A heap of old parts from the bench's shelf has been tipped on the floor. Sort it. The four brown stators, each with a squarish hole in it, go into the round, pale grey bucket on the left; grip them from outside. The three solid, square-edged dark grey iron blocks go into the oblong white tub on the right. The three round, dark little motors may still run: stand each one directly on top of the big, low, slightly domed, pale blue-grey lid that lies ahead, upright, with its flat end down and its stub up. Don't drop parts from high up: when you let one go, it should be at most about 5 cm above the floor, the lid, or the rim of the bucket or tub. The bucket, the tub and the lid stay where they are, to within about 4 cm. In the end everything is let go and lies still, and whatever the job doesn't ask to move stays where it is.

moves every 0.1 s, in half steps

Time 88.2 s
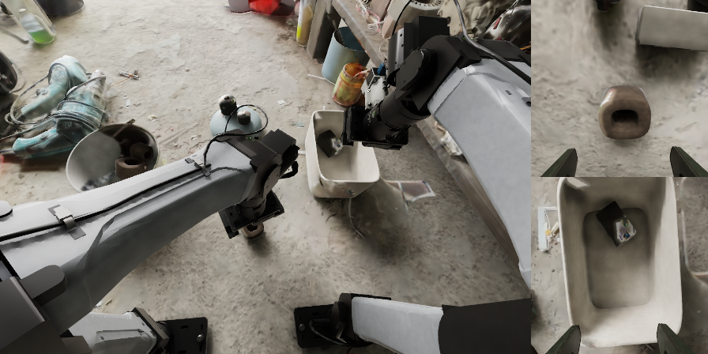C561 R555592325504593537600499491060 L498623289501600500589499545075

L500560500
L499566497
L499554497
L499542497
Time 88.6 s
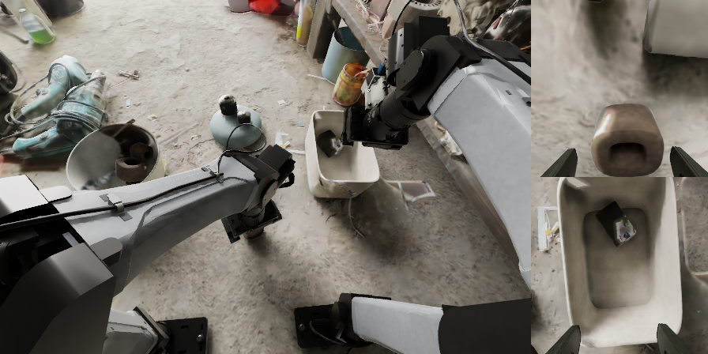C561 R555592325504593537600499491060 L497632289501600499589500545075

L500536500
L500534500
L500524500
L500514500
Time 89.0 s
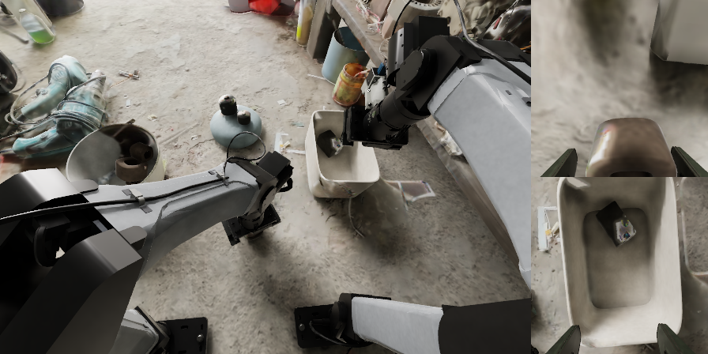C561 R555592325504593537600499491060 L497636288500600499589500545075

L503506502500500500460
L502506501500500500460
L499506502500500500460
L499506502499500502460
